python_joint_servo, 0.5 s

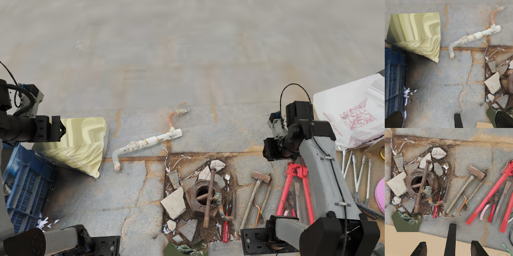R joints -7 70 63 -69 -8 -10, 241 -317 493, 27 11 -95, 8 -99 -10, 45. L joints 13 76 99 -84 6 12, 272 358 642, 50 1 -87, 0 -100 -1, 92. Camera -112 -46 1201, 55 -2 -83, -5 -100 -1
right.servo_j([-0.130, 1.213, 1.104, -1.198, -0.146, -0.177])
right.gripper.move(0.045)
left.servo_j([0.235, 1.328, 1.731, -1.463, 0.106, 0.212])
left.gripper.move(0.092)

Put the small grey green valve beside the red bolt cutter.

right.servo_j([-0.008, 1.412, 0.582, -0.716, -0.274, -0.091])
right.gripper.move(0.044)
